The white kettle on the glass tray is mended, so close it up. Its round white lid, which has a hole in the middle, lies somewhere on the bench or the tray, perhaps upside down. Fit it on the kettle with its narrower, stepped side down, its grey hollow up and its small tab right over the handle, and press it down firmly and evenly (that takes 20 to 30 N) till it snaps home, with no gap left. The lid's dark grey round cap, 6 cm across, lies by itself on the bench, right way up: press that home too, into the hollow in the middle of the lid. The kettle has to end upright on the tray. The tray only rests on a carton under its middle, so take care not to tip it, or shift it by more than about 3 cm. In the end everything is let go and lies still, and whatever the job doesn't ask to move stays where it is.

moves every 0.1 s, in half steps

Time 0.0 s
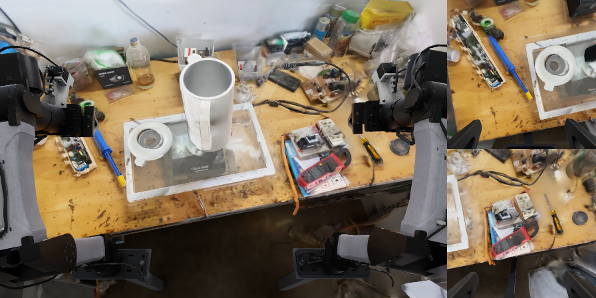C560 R589648354502588547600497502092 L413650350501590545600498502092

L514518503506504501464
L526534504512508501464
L540550507520512502482
L549544516534516503500
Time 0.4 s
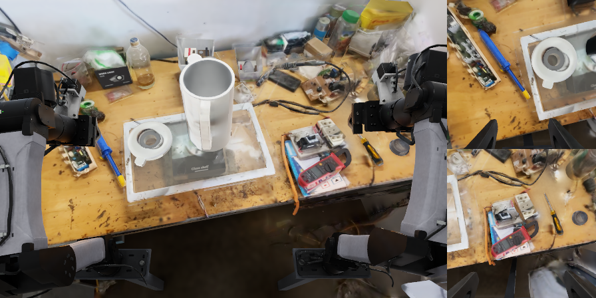C560 R589648354502588547600497502092 L417660349504590544600497496057

L548534524540516501500
L547534532544514500500
L547532538546514498500
L547532538544514498500
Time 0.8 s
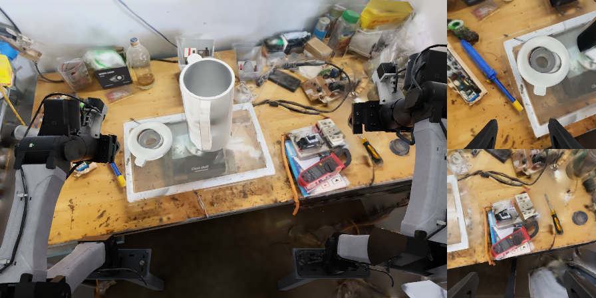C560 R589648354502588547600497502092 L426672349510584554599498486057

L545530540545512496500
L545528542543510494500
L541526540541508494500
L529504537535506495500
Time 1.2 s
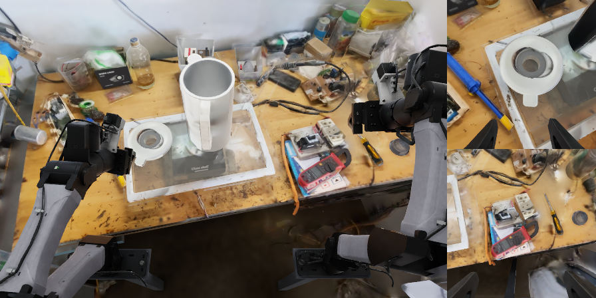C560 R589648354502588547600497502092 L433684350516577562597498477057

L519496536533502495500
L513492533528500496500
L514502525524500496500
L512500521520500496500
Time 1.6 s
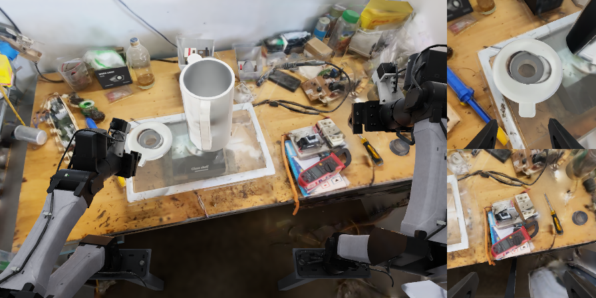C560 R589648354502588547600497502092 L435689352518573566597499475057

L510494519520500496500
L508488519518500498500
L509488517518500498500
L509490517516500497500
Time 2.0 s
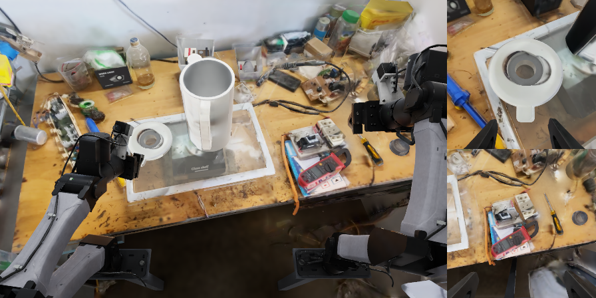C560 R589648354502588547600497502092 L436691353519571568597499474057

L507492515514500497500
L507490515514500497500
L505486514514500497500
L505484512512500497500
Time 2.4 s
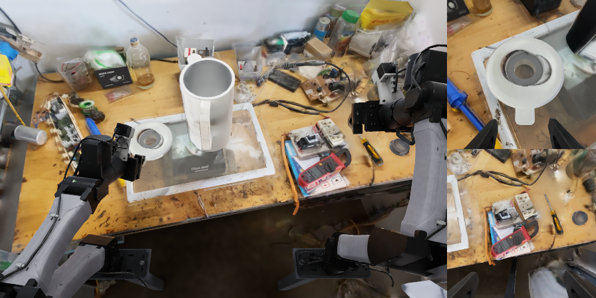C560 R589648354502588547600497502092 L436693353519570569597499474057

L505480512512498497500
L505480510510500497500
L505480510510500499500
L503482510510498499500
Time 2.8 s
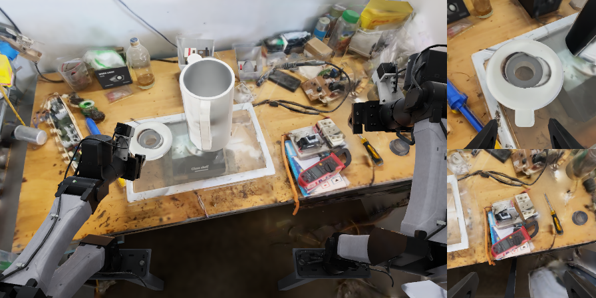C560 R589648354502588547600497502092 L437692354520568570597499474057

L503484508508498499500
L501486506506498499500
L500492504
L498496502
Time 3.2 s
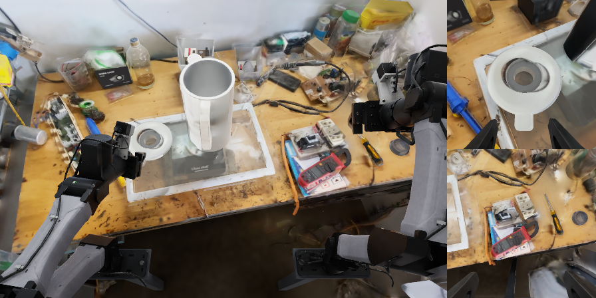C560 R589648354502588547600497502092 L437691355520566572597499474057

hold
hold
L500510500
L500522500500504500500
L502538500
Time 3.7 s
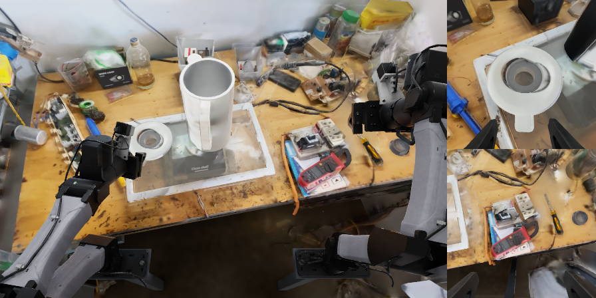C560 R589648354502588547600497502092 L437692355520566573597499475057

L502546500500506500500
L506540503500508500500
L506534505500508500500
L505528506502508500500
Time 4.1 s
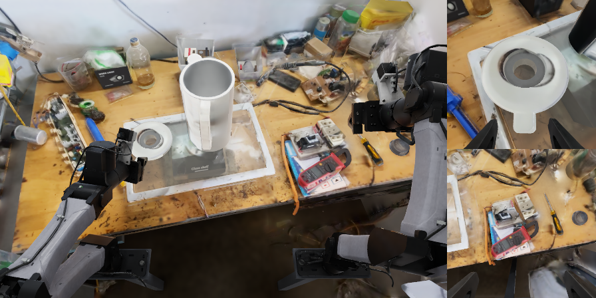C560 R589648354502588547600497502092 L437698355520566573597499475057

L506526505500508500500
L506522503500508500500
L506520501500508500500
L506522501498508500500
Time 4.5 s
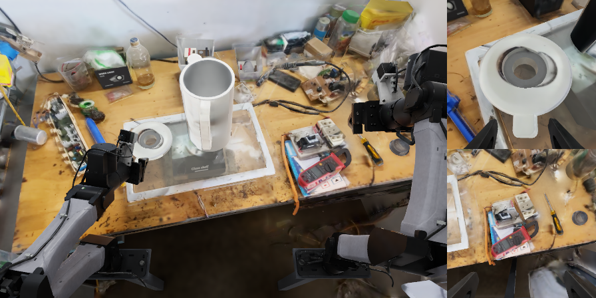C560 R589648354502588547600497502092 L437700355520565574597500474057

L506528499496508500500
L506528499496508500500
L504522496498508500500
L504516498498508500500
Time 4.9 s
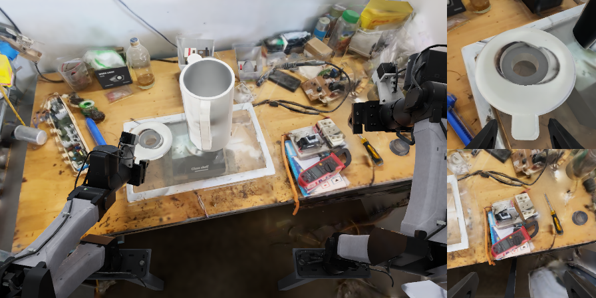C560 R589648354502588547600497502092 L437703355520565573597499474057

L504512498498508500500
L504510498498506502500
L504512496496506502500
L504514496496506502500
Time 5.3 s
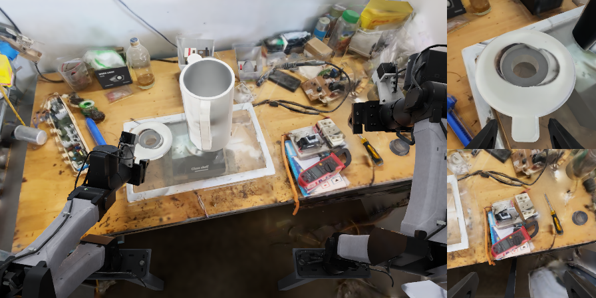C560 R589648354502588547600497502092 L437703355520565573597500474057

L505512494496506502500
L502508496
L502504498
hold
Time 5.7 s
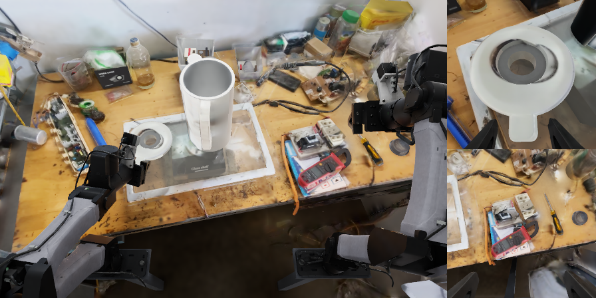C560 R589648354502588547600497502092 L438704355522566572596500472057

L500502498498500500460
L500500500500500500460
L498500500500500500474
L498500500500500500482
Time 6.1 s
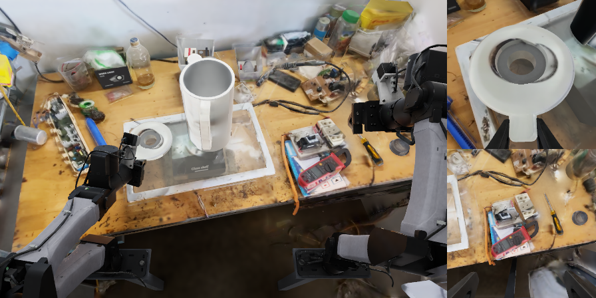C560 R589648354502588547600497502092 L438704355522566572596500471029

L500500500500500500482
L500500500500500500482
hold
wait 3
R489494509504494502460 L500484500
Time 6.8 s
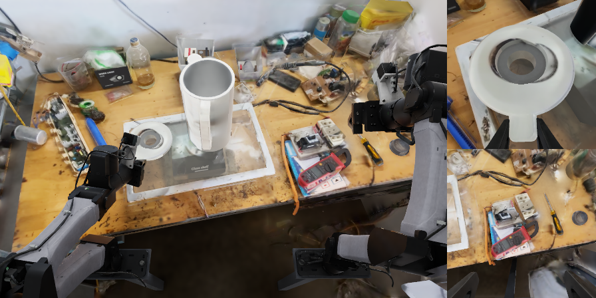C560 R589648354502588547600497502083 L438704355522566572596500471029

R481490516508488505460 L500466500
R465482529511478507460 L498436496504498498490
R452472544517468510460 L499408494506498499490
R450470546519466510460 L500400498510496497490
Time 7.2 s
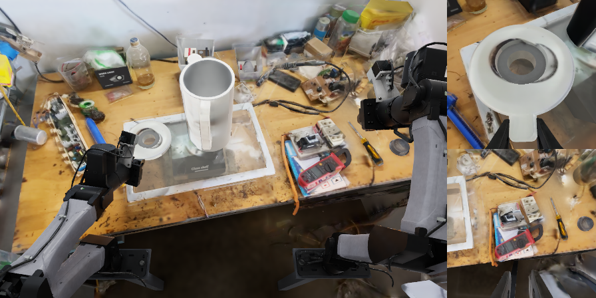C560 R586648357496587549600500509014 L438698354522566572596500471029

R450462548521466510477 L498392496516494495490
R448460546523466510500 L497396486517492493490
R444456547523464510500 L494392479519488494490
R457466536519472510500 L495412488517488493490
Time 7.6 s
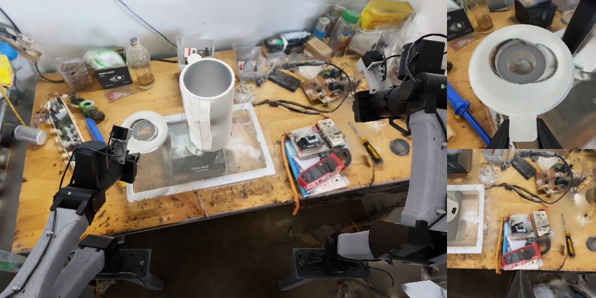C560 R580645362485584553597503522000 L437686352522559577596500472029

R457464536519472510500 L495408488517486491490
R455464536521470510500 L496406482517486491490
R446458543523466510500 L496386478521484490490
R455464536519472508500 L495396484521486490490
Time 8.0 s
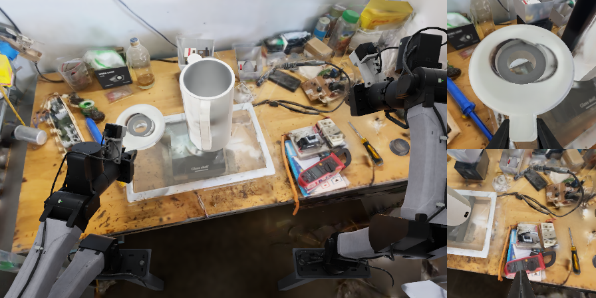C560 R576642367476580555594505533000 L438676349522554581597499475029

R455462536521472508500 L495396486519486488490
R453462536521470510500 L497400484513486487490
R446458541523466510500 L502386480511486487490
R455462534521472508500 L501398484513488487490
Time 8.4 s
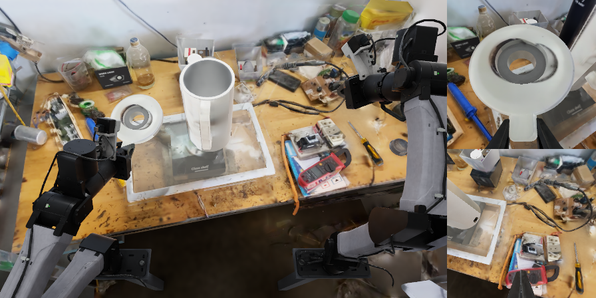C560 R571640371468576557590506543000 L440663347523549584597496476029

R453462534521470510500 L503400486509486489490
R451460534523468510500 L507410487501488488490
R444456539525466510500 L513394485501488488490
R451462532521472508500 L505412490503488488490
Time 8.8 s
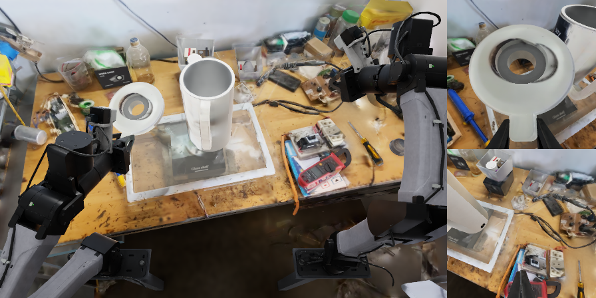C560 R566637376459571557584506553000 L444650345525547585597492476029

R451460530521470510500 L512422495497486492490
R451458532523470510500 L520428498491488493490
R447456537525466510500 L534412503489490493490
R453464528521472510500 L518430502495488494490
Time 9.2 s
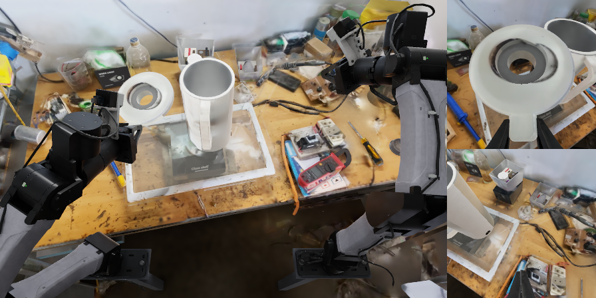C560 R561634380451566557578504562000 L451641346527552581596489475029

R451462528523470510500 L520442504494484497490
R449458528523468510500 L528450506490484501490
R445454535527466510500 L545436516490484503490
R453462528523472510500 L527444516496482500490
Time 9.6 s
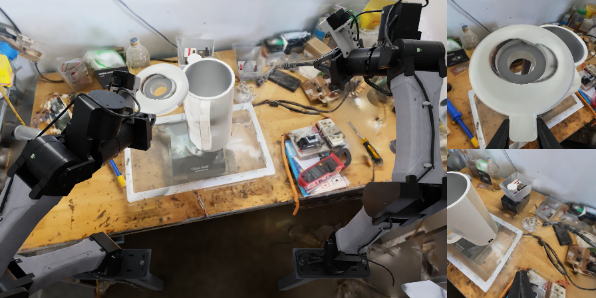C560 R556631385443560556571502571000 L461634349526558577596489476029

R454464524523472510500 L527464518494480505490
R452460524525470510500 L527470516493478507490
R445456531527466510500 L546458526495478508490
R454464524523470510500 L528468521499480506490
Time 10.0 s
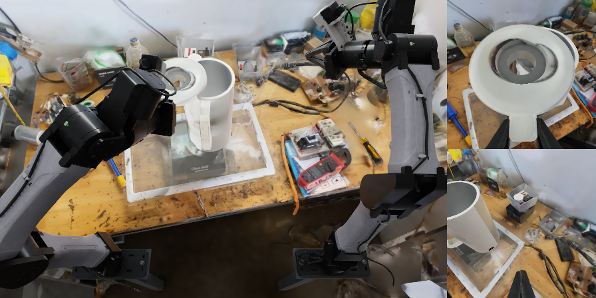C560 R551629389435554554563498577000 L471632353522564573597491479029

R454464522523470510500 L524480522499478508490
R454464520523470510500 L524480524501476510490
R448458524527468510500 L541474532503476510490
R454466518523472510500 L530480527505478508490
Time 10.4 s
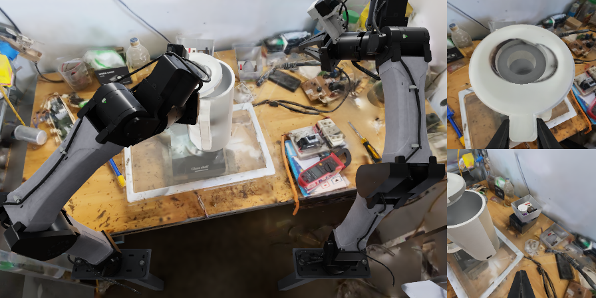C560 R546626393429548551555494583000 L481632358516568572599495484029

R467474509517480508500 L516488519505478508490
R476478502514484505500 L505486514507478507490
R480478498512488505500 L507480517510480505490
R482480498510488505500 L507482515510482505490
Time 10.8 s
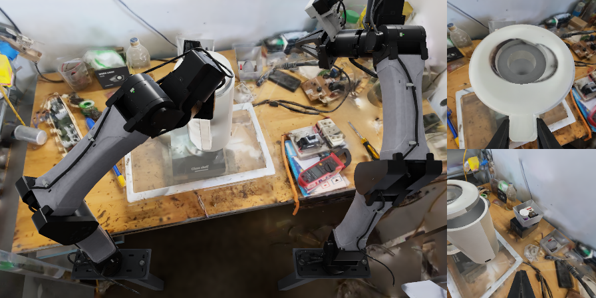C560 R545625394427546550552492585000 L486633362511568572599497488029

R482484498508490505500 L503484512509484507490
R482484498508490505500 L499482510510484505490
R486488499506492505500 L495482508510486505490
R492490499504494502500 L495482506510486505490
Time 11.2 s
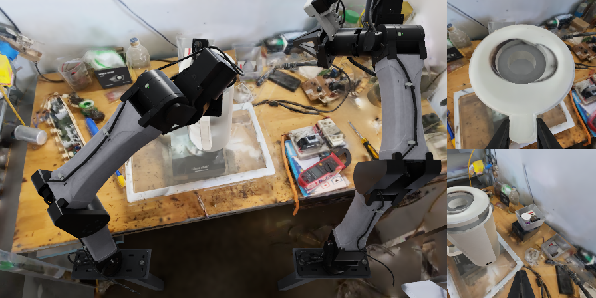C560 R543623394424543548549490586000 L489634364509568572600498490029

R496496502 L495482506510486505490
L497482508510486505490
R500504498 L494482505508486505490
R500504498 L488482501508488505490
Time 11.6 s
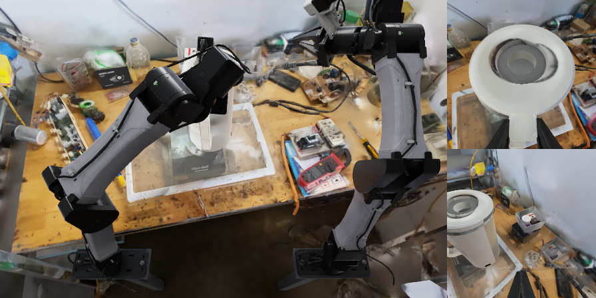C560 R543622394423542548548489587000 L492634365508568573600498492029

R500504498 L482482498508488505490
R502504498 L480482496509490507490
R500504498 L480480496510490505490
R502504498 L480480496510490505490
